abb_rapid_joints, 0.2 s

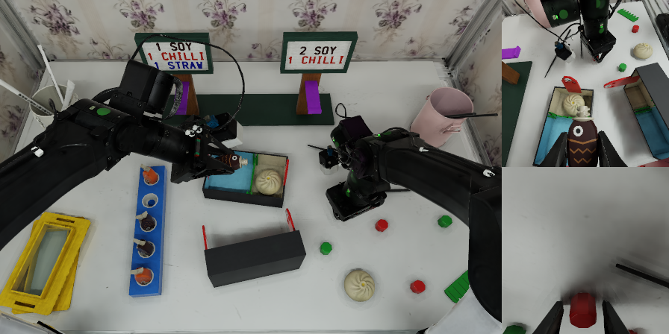R joints 16 105 63 -49 0 -8, 293 -213 17, 0 0 -100, 42 -91 0, 35. L joints -24 96 76 -38 44 56, 317 35 189, 6 -78 -62, -99 0 -10, 27. Camera 8 -9 717, 49 0 -87, 0 -100 0
T_ROB_R: MoveAbsJ [16.5,104.7,63.0,-49.3,0.4,-8.1], vmax, fine, tool0;
T_ROB_R: g_MoveTo 35.3;
T_ROB_L: MoveAbsJ [-24.1,95.9,75.7,-38.4,43.7,55.8], vmax, fine, tool0;
T_ROB_L: g_MoveTo 27.3;

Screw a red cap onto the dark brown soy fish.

T_ROB_R: MoveAbsJ [16.6,104.5,62.8,-49.2,0.4,-8.5], vmax, fine, tool0;
T_ROB_R: g_MoveTo 30.2;
T_ROB_L: g_MoveTo 21.2;
